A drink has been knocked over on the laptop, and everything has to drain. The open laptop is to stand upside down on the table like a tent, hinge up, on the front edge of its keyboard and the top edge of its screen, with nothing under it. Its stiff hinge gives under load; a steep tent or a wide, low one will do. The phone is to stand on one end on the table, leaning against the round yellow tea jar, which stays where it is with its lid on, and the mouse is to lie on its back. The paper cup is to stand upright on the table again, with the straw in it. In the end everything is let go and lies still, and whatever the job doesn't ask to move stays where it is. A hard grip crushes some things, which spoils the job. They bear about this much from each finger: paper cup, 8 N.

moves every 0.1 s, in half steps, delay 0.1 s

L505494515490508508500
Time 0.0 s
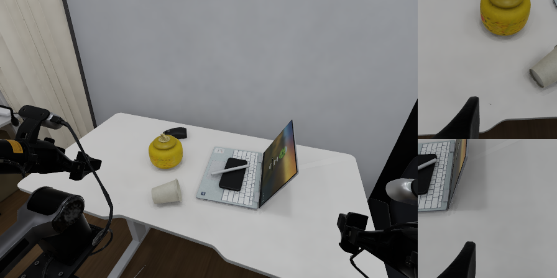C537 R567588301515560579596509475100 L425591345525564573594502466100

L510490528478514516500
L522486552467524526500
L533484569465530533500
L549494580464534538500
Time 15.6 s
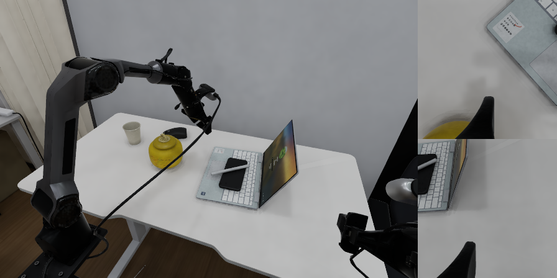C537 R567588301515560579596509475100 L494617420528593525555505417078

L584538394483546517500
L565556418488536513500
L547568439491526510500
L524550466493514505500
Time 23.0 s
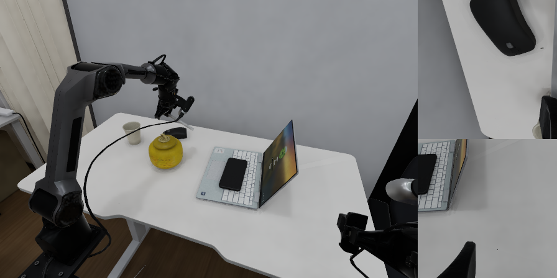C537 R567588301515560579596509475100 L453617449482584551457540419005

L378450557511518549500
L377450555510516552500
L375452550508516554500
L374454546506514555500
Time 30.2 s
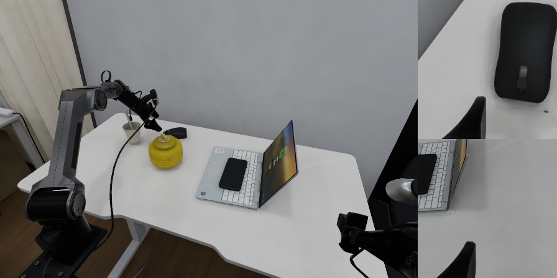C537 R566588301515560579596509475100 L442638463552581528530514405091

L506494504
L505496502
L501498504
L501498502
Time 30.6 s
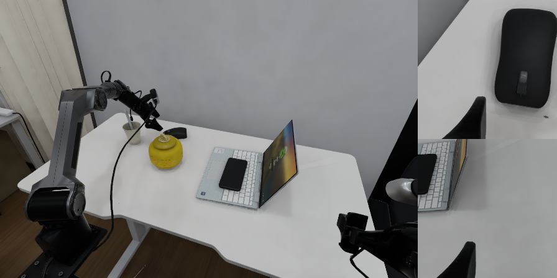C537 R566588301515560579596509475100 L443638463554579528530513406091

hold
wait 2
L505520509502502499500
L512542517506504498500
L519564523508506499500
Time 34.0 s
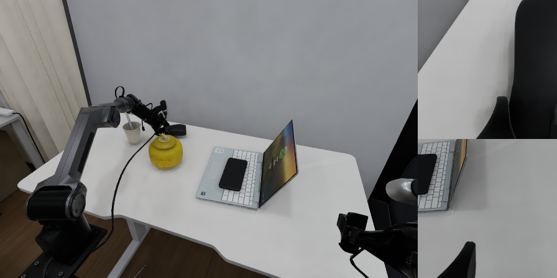C537 R566588301515560579596509475100 L451652470556577531526519405064

L492478496
L494492496
L496498495
L497498497
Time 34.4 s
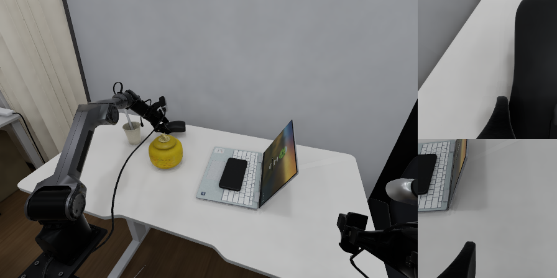C537 R566588301515560579596509475100 L450649470556577531526519405064

L497496499
L496494499
L498494501
L498496501
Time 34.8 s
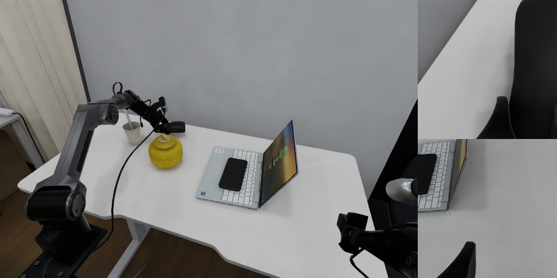C537 R566588301515560579596509475100 L450649470556577530527517405064

hold
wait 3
R495474523505500509500 L504472492489492493500
R489448546510500518500 L507444485478484486500
R482420576516500528500 L519422470464472476500
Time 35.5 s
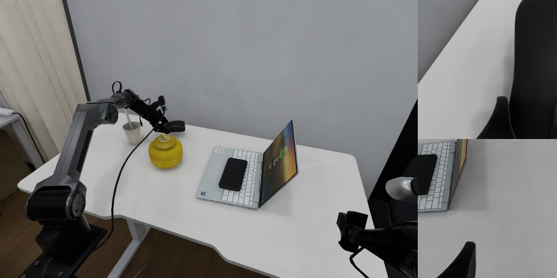C537 R566587302514560579596511475100 L450647469557577529529514405064

R478404595522500533500 L530410460457464473500
R476404606521500537500 L541416448451460468500
R472406609521500537500 L555426439450460465500
R470414614520500540500 L565436433447462463500
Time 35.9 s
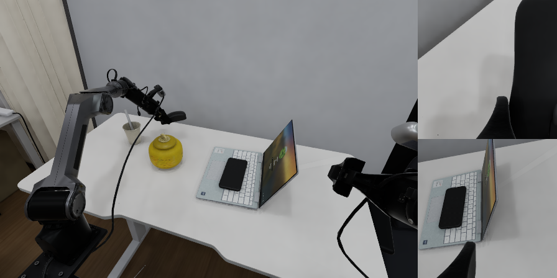C537 R563574316504554584592530476100 L453632463562575524548488413064

R467418617518500540500 L571440431447462463500
R466428620516502541500 L573442430447462463500
R462434623516502541500 L574444427449460463500
R461442626514504540500 L575446429450460465500
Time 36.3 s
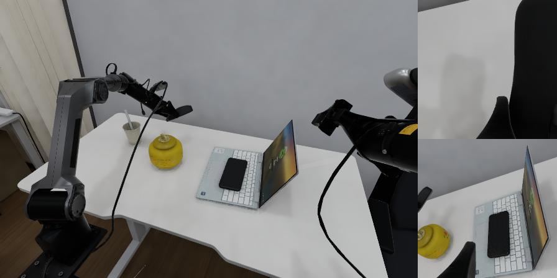C537 R558562335492546588583552480100 L463622451571569517560454434064

R460448628513504538500 L574448432450458465500
R454458628514504540500 L576452431450458465500
R452464629513504542500 L575452429450458465500
R447476629513504542500 L578454426450458467500
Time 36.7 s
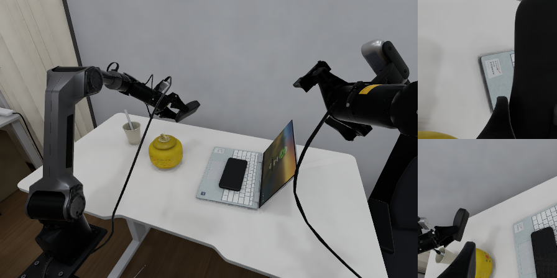C537 R552555355486539591569570481100 L475613439579559516561428467064

R445482627511504543500 L579456424450460467500
R440494625511504543500 L573462430455464469500
R438500621510506541500 L565468437461468473500
R435510618510506541500 L540480463475478483500
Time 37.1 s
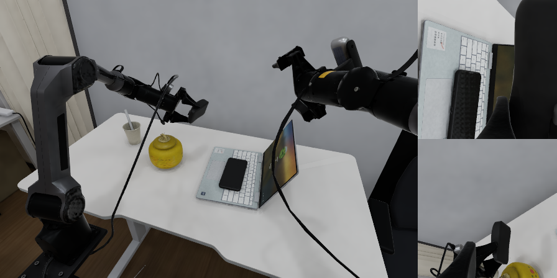C537 R544556376480532593550585482100 L487605426584550519551414500064

R433518617508506542500 L520492485488488491500
R431530611508506542500 L508500499497496497500
R429538605508506542500 L504504501
R426548598508506540500 L504504501
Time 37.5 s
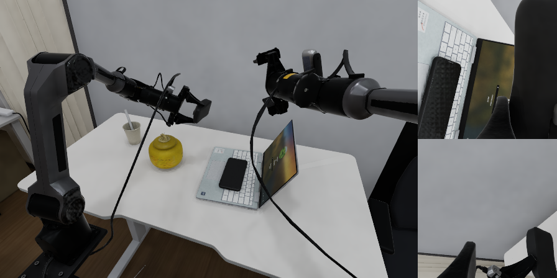C537 R534561395478524594528594482100 L490603423585547522546412511064

R424554592509506537500 L504504501
R423562582509506537500 L504504499
R425570575509506537500 L504504499
R425578564509506537500 L502504499
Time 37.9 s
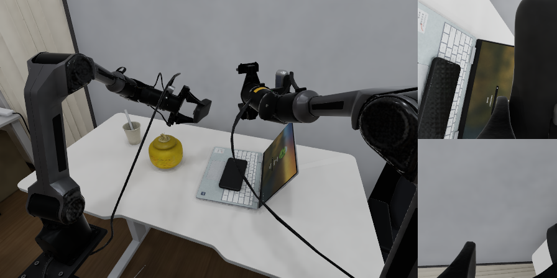C537 R522573409478518596508598484100 L490603423585547522546412511064

R427584557509506537500
R429590546508506535500
R431594539508506535500
R435592527509506531500
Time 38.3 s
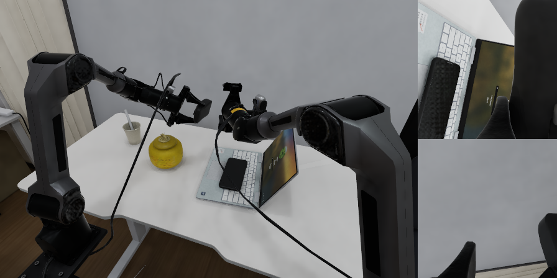C537 R511590418479511597488598486100 L491603423585547522546412510064

R441586519508504529500
R463552509507502519500
R480518505506502511500
R492494503506500504500
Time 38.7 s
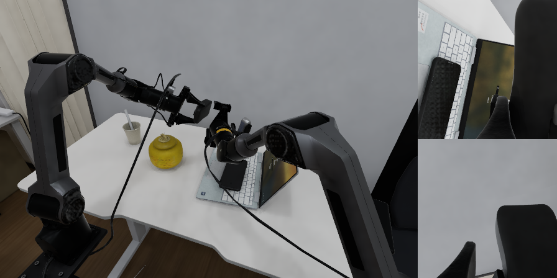C537 R503605421480507598475596488100 L491603423585547522546412511064

R492486503
R492490503
R492492501
R494494500
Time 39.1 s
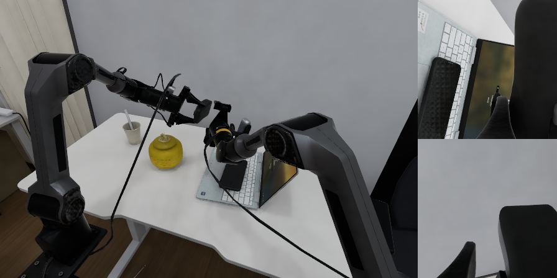C537 R503604421481505598474596490100 L491603423585547522546412511064

R494498500
R496500499
R496502499
hold
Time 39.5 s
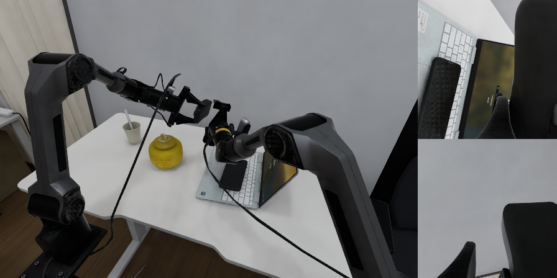C537 R503603421481504598473596491100 L491603423585547522546412511064

hold
hold
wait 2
R493500523
R486502545
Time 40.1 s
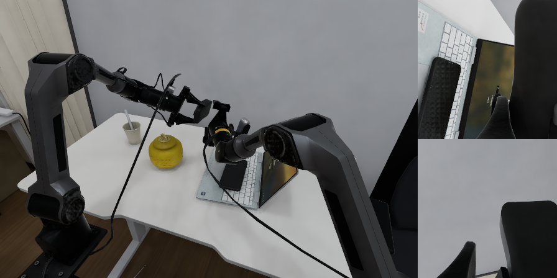C537 R502603422480504598473596491100 L491603423585547522546412511064

R481506566
R485512577
R493516566495502498500
R505516551493504498500
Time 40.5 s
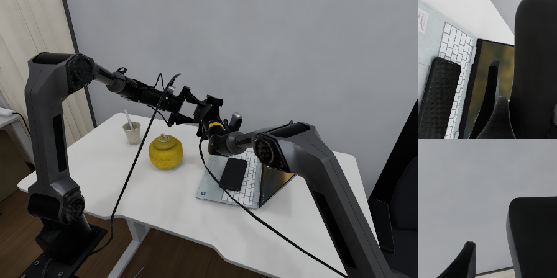C537 R496603431478501598473596493100 L491603423585547522546412511064

R510514535495504498494
R509510525496502499494
R509508520496502499493
R511508519496502499495
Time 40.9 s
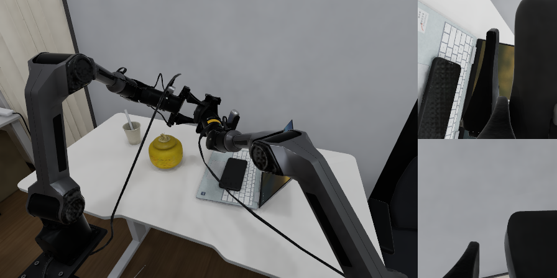C537 R495604436479502598473596492094 L491603423585547522546412511064

R512508515
R512508511
R513508508496502499494
R513508506496502499494
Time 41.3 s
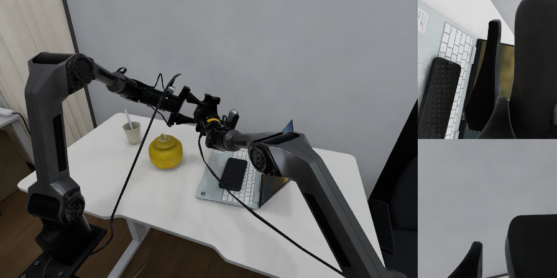C537 R495604438479502598473596492090 L491603423585547522546412511064

R513506506496502499488
R515506505496502499488
R512506504497502499488
R507502502497502499488
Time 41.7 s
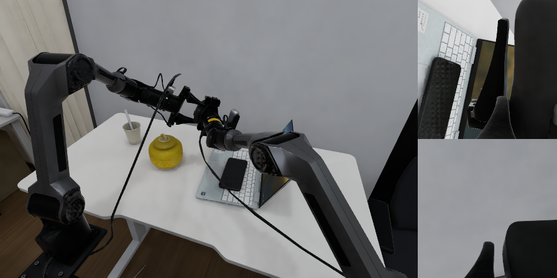C537 R496605438480504598473596491074 L491603423585547522546412511064

R503500501500500500488
R500500500500500500488
R500498500500500500488
R500498500500500500494
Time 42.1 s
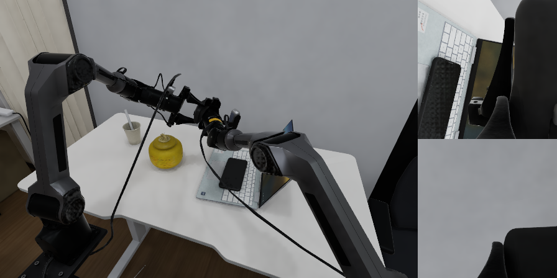C537 R497605439480504598473596490064 L491603423585547522546412511064

R500498500500500500494
R500498500500500500494
R500498500500500500504
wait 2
R500498500500500500490 L500500500500500500536
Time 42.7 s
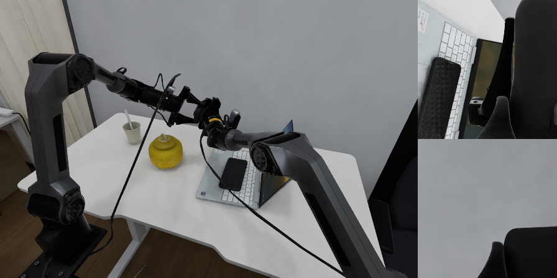C537 R497605439480504598473596490064 L491603423585547522546412511064

L500500500500500500536
L502500499500500500524
R497496499 L502500499500500500505
R497496499
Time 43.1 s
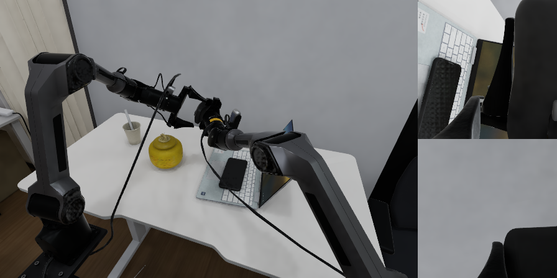C537 R498606439480505598474596490064 L490603423585547522546412511099

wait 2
L478488493
L453476487
L425466480501498510500
L406464473505498521500
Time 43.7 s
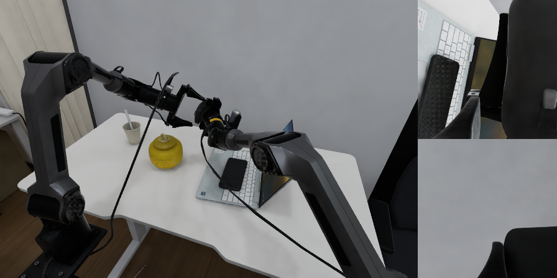C537 R498606439480505598474596490064 L488601421586547522546412510099

R502498480504496494490 L391476462513496542500
R504498463507494489490 L384490452515494556500
R488506443514482474490 L377502445519494566500
R473510433520472459490 L369508446520490569500
